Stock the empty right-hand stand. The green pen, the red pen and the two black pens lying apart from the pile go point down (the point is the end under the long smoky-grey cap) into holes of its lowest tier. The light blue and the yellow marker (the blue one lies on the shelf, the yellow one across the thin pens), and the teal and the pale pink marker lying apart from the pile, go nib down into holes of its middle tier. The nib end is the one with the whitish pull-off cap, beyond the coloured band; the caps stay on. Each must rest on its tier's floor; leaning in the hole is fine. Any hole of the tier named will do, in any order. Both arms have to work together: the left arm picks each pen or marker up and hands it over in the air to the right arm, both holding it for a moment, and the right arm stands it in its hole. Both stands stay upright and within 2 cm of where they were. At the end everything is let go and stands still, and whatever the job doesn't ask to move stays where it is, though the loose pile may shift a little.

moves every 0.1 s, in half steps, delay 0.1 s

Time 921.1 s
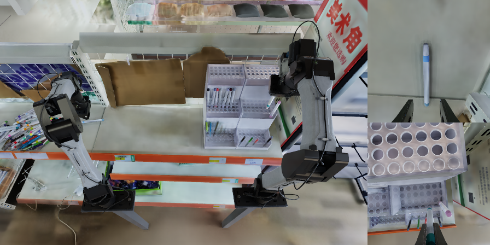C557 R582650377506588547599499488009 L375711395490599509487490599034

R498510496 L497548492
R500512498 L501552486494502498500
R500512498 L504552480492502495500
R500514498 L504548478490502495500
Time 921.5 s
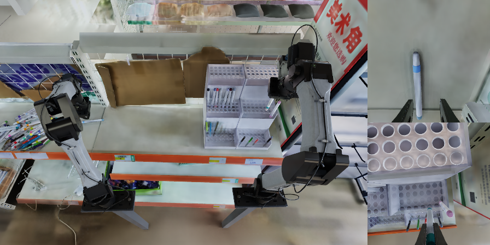C557 R582652376506588547599499488009 L373716398489599511487487598034

R500512498 L504546480490500495500
R500514498 L508542481492500495500
R500516500 L510540481492502495500
R500520500 L510530479492502495500
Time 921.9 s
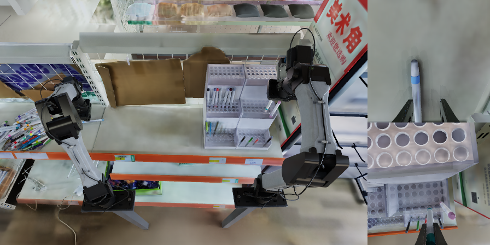C557 R582655376506588547599499488009 L372721398489599511487488598034

R500520500 L510524479492502495500
R500520498 L512520479492500495500
R500520498 L512520479492500495500
R500512496 L512520479492500495500
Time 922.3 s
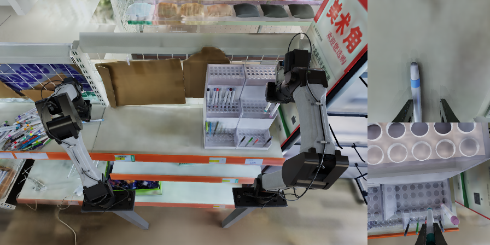C557 R582658377506588547599499488009 L372722398489599510488489599034

R500506498 L509516483494500496500
L507508491
L504504496
L504502498
